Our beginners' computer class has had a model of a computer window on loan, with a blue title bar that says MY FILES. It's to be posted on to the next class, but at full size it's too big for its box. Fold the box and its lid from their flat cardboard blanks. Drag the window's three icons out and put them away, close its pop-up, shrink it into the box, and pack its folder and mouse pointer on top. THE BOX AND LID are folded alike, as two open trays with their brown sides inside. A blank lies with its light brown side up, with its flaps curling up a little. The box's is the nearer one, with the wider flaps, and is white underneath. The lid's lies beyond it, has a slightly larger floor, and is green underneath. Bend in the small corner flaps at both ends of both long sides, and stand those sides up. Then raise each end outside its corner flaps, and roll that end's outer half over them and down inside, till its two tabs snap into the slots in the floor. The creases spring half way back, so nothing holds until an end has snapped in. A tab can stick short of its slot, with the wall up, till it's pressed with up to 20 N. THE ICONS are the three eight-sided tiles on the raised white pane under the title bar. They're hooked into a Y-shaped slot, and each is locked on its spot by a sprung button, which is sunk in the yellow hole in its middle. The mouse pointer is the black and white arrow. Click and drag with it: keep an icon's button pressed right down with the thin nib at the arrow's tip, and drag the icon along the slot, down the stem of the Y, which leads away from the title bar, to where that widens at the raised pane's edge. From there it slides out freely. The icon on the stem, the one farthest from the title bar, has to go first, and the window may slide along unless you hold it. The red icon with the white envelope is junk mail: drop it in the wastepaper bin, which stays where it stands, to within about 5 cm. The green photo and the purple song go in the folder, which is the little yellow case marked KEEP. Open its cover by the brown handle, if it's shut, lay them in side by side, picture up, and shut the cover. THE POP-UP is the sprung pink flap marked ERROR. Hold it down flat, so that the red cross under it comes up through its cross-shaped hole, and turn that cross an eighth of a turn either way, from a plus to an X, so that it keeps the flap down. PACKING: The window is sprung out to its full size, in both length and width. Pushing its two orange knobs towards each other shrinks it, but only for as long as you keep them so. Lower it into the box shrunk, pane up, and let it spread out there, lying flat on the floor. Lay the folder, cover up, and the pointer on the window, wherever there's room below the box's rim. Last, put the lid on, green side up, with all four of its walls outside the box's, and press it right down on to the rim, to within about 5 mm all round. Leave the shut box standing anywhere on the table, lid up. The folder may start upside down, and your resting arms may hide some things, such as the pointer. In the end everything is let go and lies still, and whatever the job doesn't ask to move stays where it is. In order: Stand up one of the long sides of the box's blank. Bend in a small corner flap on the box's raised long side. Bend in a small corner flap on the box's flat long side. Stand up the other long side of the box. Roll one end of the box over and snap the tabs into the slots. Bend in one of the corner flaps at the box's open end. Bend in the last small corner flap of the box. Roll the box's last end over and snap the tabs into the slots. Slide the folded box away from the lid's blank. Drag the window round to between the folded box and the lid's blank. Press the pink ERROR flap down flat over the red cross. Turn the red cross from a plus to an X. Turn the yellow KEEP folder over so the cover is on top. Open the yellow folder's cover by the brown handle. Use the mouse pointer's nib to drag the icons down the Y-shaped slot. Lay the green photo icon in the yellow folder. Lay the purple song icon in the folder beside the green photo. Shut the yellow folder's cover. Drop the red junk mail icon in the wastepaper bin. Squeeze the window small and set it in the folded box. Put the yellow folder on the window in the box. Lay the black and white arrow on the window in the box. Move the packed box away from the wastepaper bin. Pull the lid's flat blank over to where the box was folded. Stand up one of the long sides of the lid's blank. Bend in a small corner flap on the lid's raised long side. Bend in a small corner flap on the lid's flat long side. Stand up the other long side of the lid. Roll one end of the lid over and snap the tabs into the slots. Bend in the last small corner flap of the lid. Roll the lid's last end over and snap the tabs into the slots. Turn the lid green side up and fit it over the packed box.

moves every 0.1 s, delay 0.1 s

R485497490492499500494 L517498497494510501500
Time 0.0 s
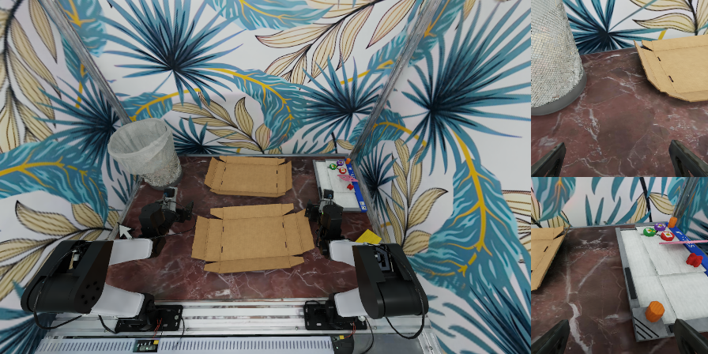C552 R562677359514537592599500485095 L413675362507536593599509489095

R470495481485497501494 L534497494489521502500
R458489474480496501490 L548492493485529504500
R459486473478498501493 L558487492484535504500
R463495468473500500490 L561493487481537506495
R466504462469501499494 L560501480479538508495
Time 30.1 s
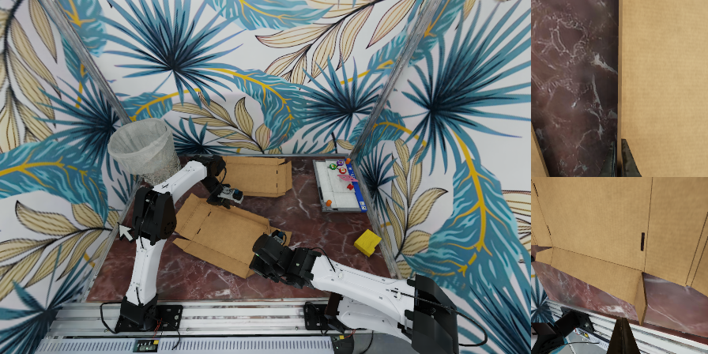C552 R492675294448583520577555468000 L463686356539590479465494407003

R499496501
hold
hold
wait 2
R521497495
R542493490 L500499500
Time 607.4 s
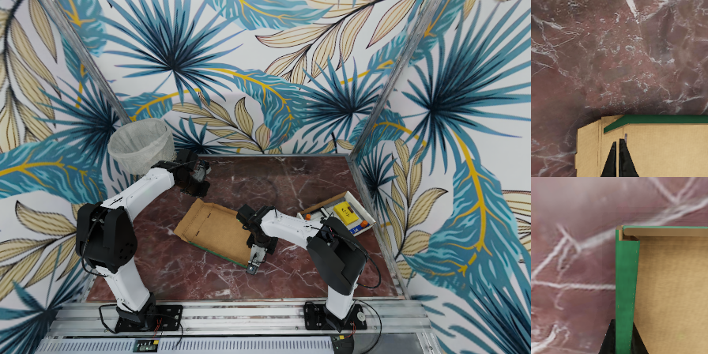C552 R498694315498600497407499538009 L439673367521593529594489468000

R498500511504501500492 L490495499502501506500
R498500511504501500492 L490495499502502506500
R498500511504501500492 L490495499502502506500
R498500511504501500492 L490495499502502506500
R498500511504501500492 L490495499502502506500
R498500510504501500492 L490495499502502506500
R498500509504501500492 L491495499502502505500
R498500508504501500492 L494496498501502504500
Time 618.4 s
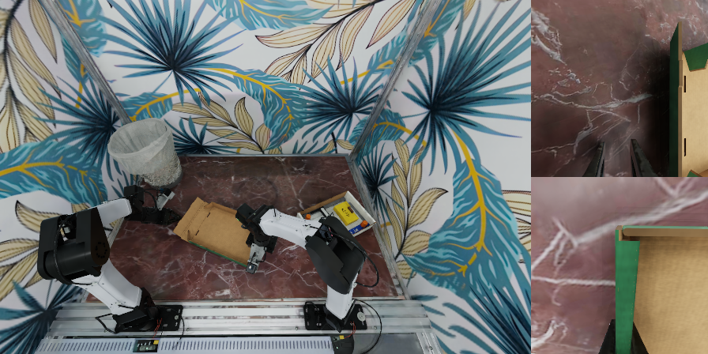C552 R498694316499600498407500537009 L408693349551580532585458469021

L522498494
L522494492498501501510
L518490492495501502510
L513486493492501504516
L511481493489502505512
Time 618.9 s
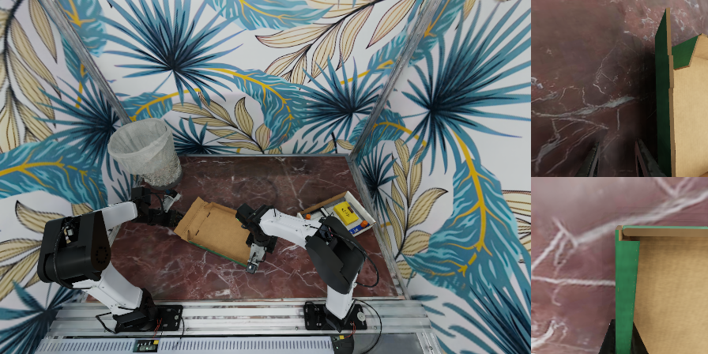C552 R498694316499600498407500537009 L415693348553579531584458466033

L513481491488503506510
L515484487487503506500
L517491482486503506500
L518494479485502506500
L518496480486502506500
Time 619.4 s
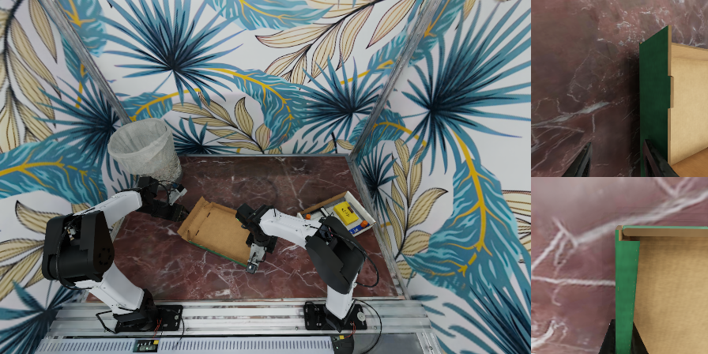C552 R498694316499600498407500537009 L421686348550584520584459464045

L519498480487501505500
L520500479488501504500
L521503479489500504500
L519507480490500504500
L517510481492499504500
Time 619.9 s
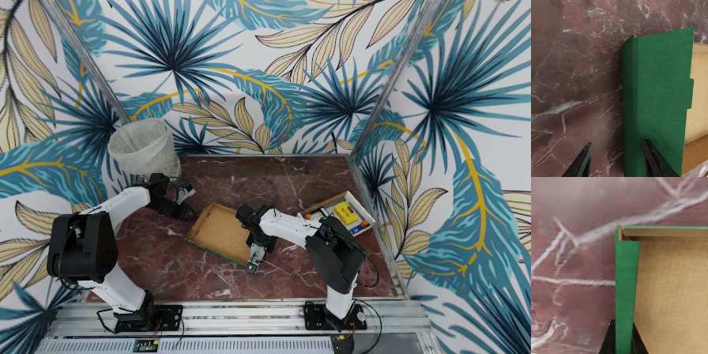C552 R498694316499600498407500537009 L428685345548587511584458464045

L512513483494498506500
L510515484497498508500
L508512485500498513489
L506509486502498518489
L502508488503497521488
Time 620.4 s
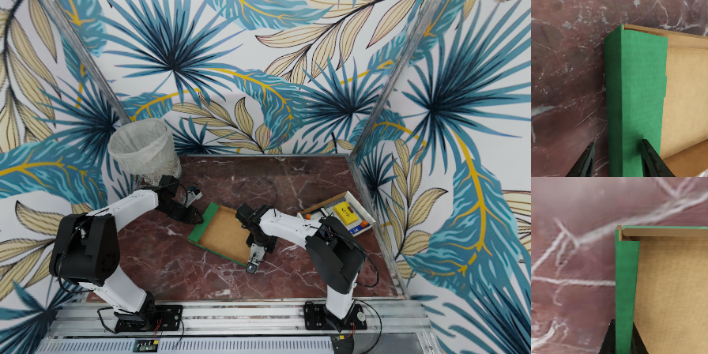C552 R498694316499600497407500537009 L434687343543590510585463464038

L497509491504496522494
L493510493504495521493
L491510493504495520500
L491512493504495518494
L492512492504495517500
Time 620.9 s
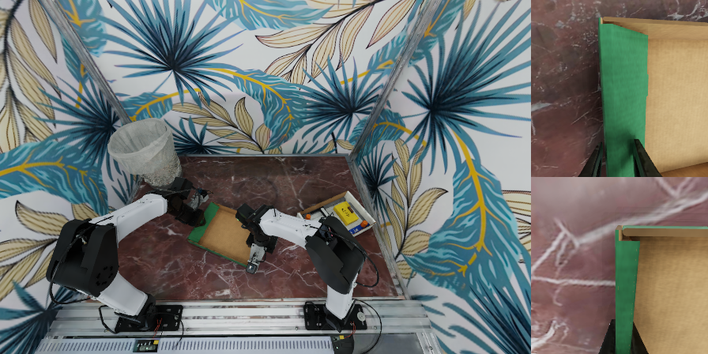C552 R498694316499600497407500537009 L436688342524596516591484461025

L492514492502495514495
L492515492501496512500
L492515492500496510495
L492516492500497509500
L492514492499497507493
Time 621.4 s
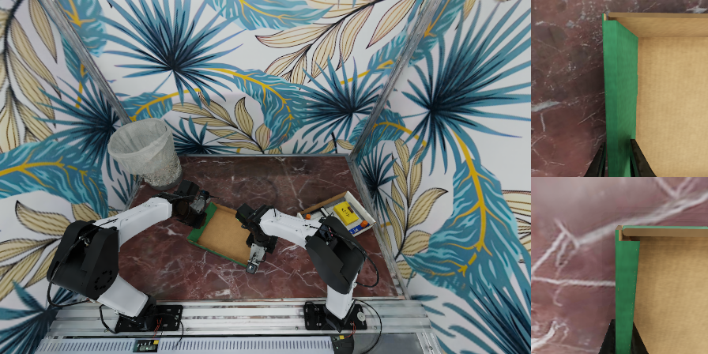C552 R498694316499600497407500537009 L435690342512597521593496462019

L492512492499497506494
L492511491498497505493
L492511491498498505494
L492511491498498504494
L492511491498498504495
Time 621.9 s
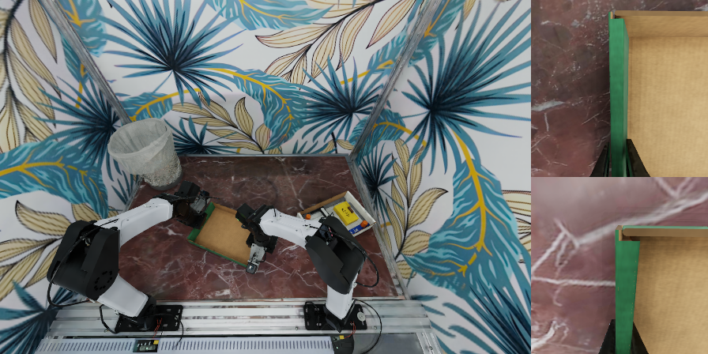C552 R498694316499600497407500537009 L435691342510597523593499463012

L492511491498498504489
L492511491498498504490
L493511491497498504492
L493511491497498504492
L493511491497498504492
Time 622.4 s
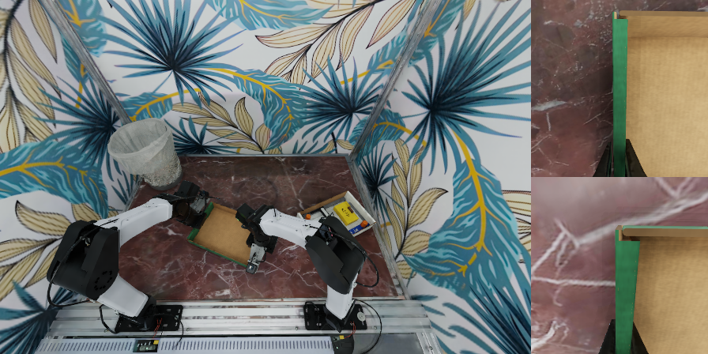C552 R498694316499600497407500537009 L434691343510597523593499464009

L493511491497498504492
L493511491497499504492
L494510491497499503492
L494510491497499503492
L494510491497499503492
L495510491497499503492
L495510491497499503492
L494510491497499503492
L494510491497499503492
L494510491497499503492
L495510491497499503492
L494510491497499503492
R500500500500500500514 L494510491497499503514
R500500500500500500507 L494510491497499503507
R500500499500500500505 L495509491497499503505
R502500495 L497502498
R502500494497501500500 L498497502
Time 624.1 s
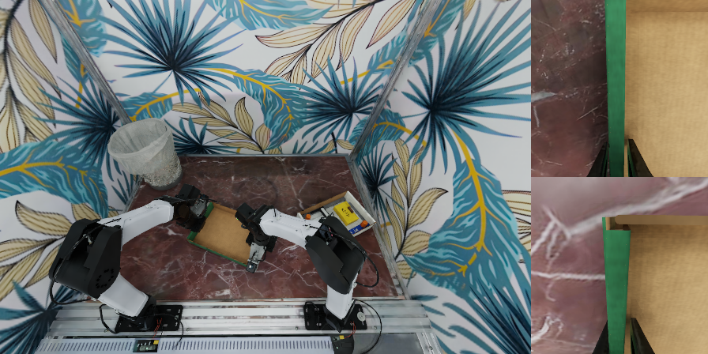C552 R498694318499600501407499537016 L433694339508598519593499464016

R502500494497501500500 L499497502
R502500494496501500500 L499497502
R502500493496501500515 L499497502502499501514
R502500493496501500515 L499497502502499501514
R502500493496501500508 L499497502502499501508
R502500493496501500500 L499496503
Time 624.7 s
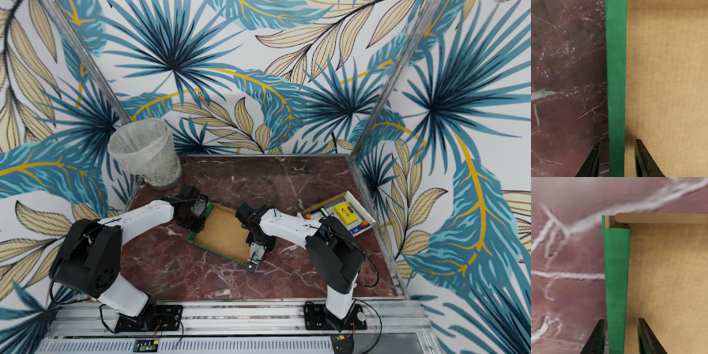C552 R498694318499600501407499536030 L433695339508598519593500464029

R502500493496501500500 L500496503
R502500493496501500500 L500496503
R503478493497501499500 L502473505
R503457494 L504450508
R501442497499505500500 L505432511503499499500
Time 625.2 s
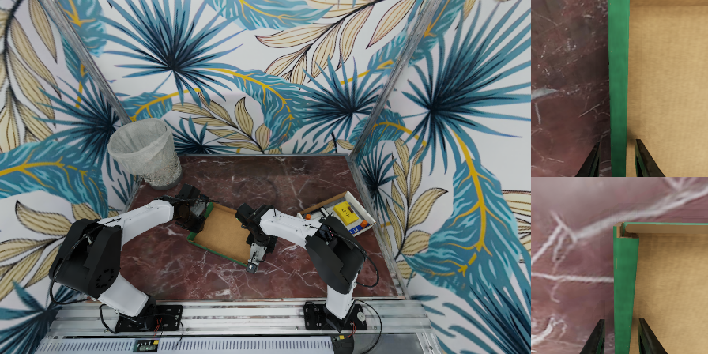C552 R499693316501600498407501536030 L433693339507598517593500464029

R498433500501510502500 L506424510505499498500
R501451497500527502500 L503441499503498496507
R505472494499542500500 L500460489501497495507
R506488494498554499500 L499473486501497494508
R503492497499560500500 L500473490502496492505
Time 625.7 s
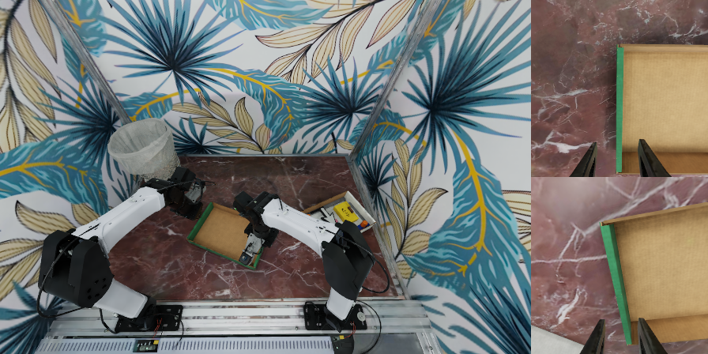C552 R498677317499600499418500558030 L434673343509597522594500465037

R501492500500564501500 L502471493504496490508
R500491501501565502500 L502471495505496489505
R500491502502566502500 L503470495506496489507
R499491502502566502500 L503470495506496489505
R499491502502566502505 L503471495506496489508
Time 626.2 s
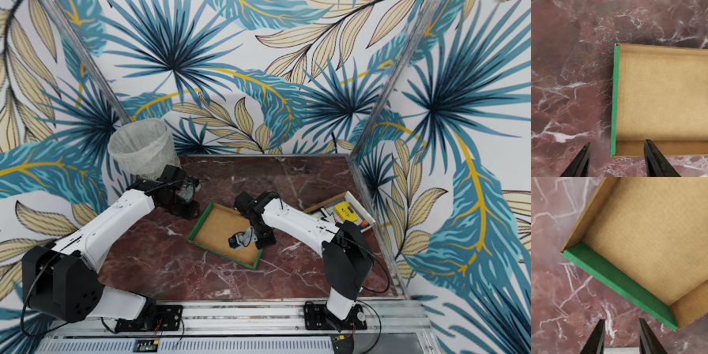C552 R500677316501600498478502597030 L434666341516595526595493469048

R500492502502567502505 L503473495505496489505
R500491503503567502505 L503473495505496489508
R500491503503567502500 L504473494505497489505
R500491504503567501500 L504471494505497489508
R500491505503567501500 L504471495506497489505
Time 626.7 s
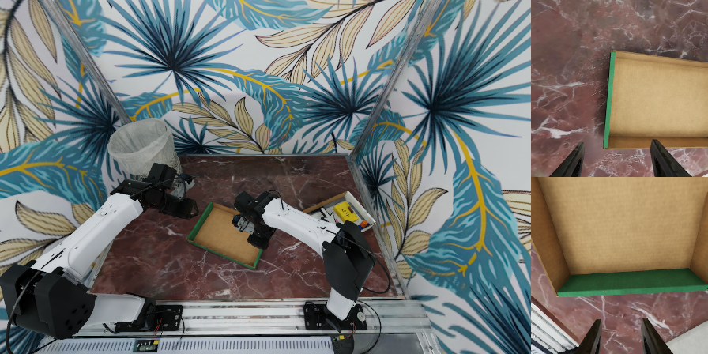C552 R501676315502600498552501585036 L433659339524592531595484473060

R500491505503566501500 L504470495506497489508
R500491506504566501500 L504469496507497489505
R499491507504566501500 L504468496507497489508
R498491507504567501500 L504468496507497489505
R498492507504566501500 L504468496507497489507
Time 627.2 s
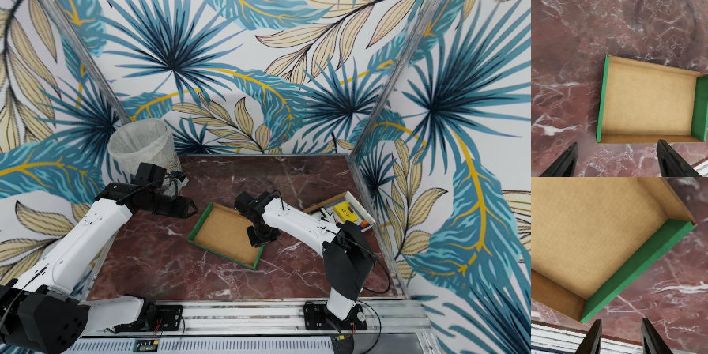C552 R501676313503600497597498525036 L433652337531588536594476476072

R498492508504564502500 L504468497507497489505
R497504508504547502500 L504472498506498491500
R497515508504530502500 L504477500505499493500
R497515507504516502500 L504480501505500495500
R496509507504509502500 L504481502505500496500
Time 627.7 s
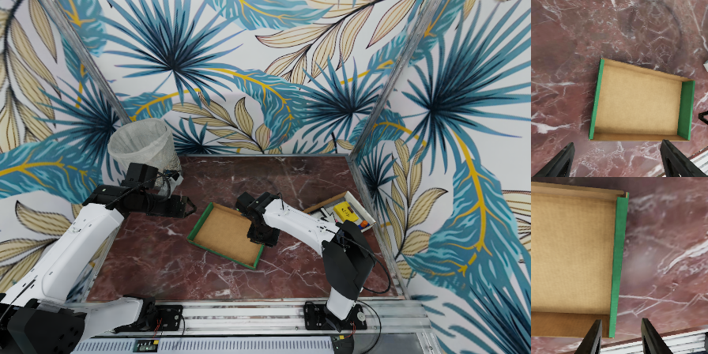C552 R501679313503600495595496469036 L433648336536585538593470479078

R494502509505505502500 L503482502505500496500
R495500509504504502500 L503482502506500496500
R497500507504503501500 L503482502506500497500
R497500506503502501500 L503482502506500497500
R498500506503502501500 L503482502506500497500
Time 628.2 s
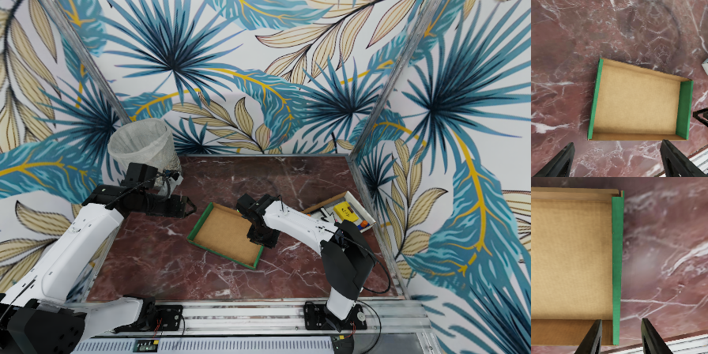C552 R500680313501600496593498464036 L434648336537585538593469479078

R498500506503502500500 L503482502506500497500
R498500506503502500500 L503482502506500497500
R498500506503502500500 L503482502506500497500
R498500506503502500500 L503484503505500497500
R498500506503502500500 L502488503504500498500
R498500506503501500500 L501495502
